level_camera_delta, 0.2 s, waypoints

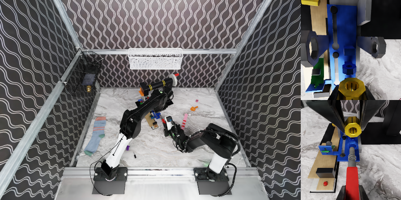R 106 827 444, -40 36 84, 90 1 43, 16. L 62 790 540, -3 96 28, 90 -10 43, 30. Camera 900, 0 78 63, 100 0 0

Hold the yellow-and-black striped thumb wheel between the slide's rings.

R500500500500500500484 L500502500499500500470
